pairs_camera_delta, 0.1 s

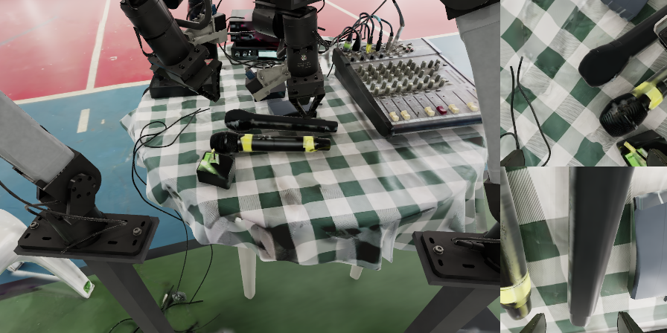R 117 -126 631, 18 68 71, 2 -72 69, 53. L -99 -152 580, 31 46 83, 73 44 -52, 89. Camera 412, -5 -73 -68

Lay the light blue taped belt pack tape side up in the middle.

R: position x=+1 y=-35 z=-25 rotation rx=+10.1 ry=-11.9 rz=+0.9 grip=+1 | L: position x=+29 y=-38 z=+31 rotation rx=+1.2 ry=+11.7 rz=+8.6 grip=+1
